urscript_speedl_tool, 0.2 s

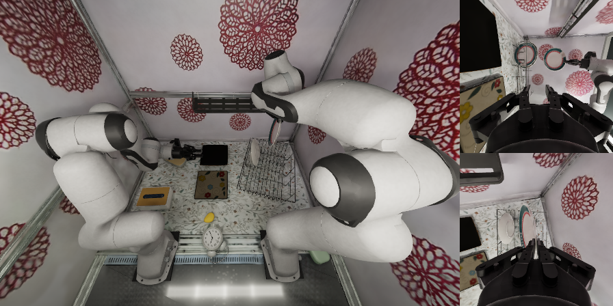R 266 480 631, 33 94 11, 92 -30 -25, 5. L -186 693 575, 100 7 1, 7 -100 -1, 35. Camera 896, 0 77 64, 100 0 0

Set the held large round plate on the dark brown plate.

speedl(in_tool([-0.060, -0.088, 0.002, 0.69, -0.17, -0.12]), a=5) # right
rq_move(254) # right
speedl(in_tool([0.032, 0.031, 0.014, -0.13, 0.00, -0.03]), a=5) # left
rq_move(151) # left
